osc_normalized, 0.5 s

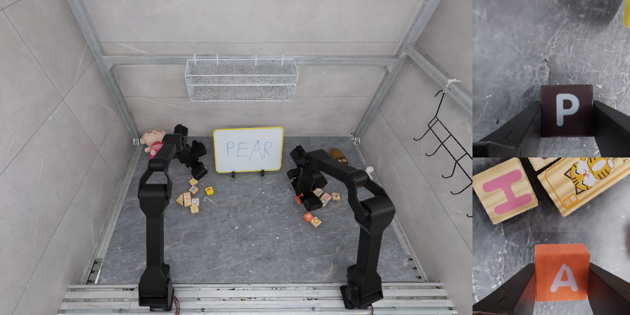R 351 -194 38, -4 -2 -100, -96 -27 4, 25. L 510 230 37, 20 -39 -90, -85 -52 4, 26. Camera -125 79 864, 64 -1 -76, -1 -100 1

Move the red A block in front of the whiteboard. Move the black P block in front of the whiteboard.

[-0.002, 0.136, 0.037, 0.007, 0.000, 0.296, 1.00, -0.152, -0.065, 0.026, 0.008, 0.006, 0.236, 1.00]
